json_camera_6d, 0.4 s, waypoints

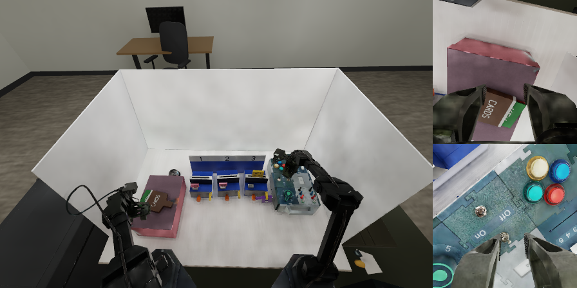R 401 160 1028, 4 50 86, 63 -68 37, 24. L -337 325 787, 1 63 78, -99 13 -9, 49. Camera 1010, -3 -69 -72
{"right": {"position": [0.401, 0.160, 1.028], "rotation": [-0.778, -0.527, 0.342, 0.627, -0.684, 0.373], "gripper": 0.024}, "left": {"position": [-0.337, 0.325, 0.787], "rotation": [0.160, 0.766, -0.622, -0.987, 0.133, -0.090], "gripper": 0.049}}

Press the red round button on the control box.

{"right": {"position": [0.411, 0.121, 1.058], "rotation": [-0.335, -0.850, 0.406, 0.941, -0.320, 0.106], "gripper": 0.010}, "left": {"position": [-0.337, 0.325, 0.787], "rotation": [0.161, 0.766, -0.622, -0.987, 0.134, -0.090], "gripper": 0.050}}
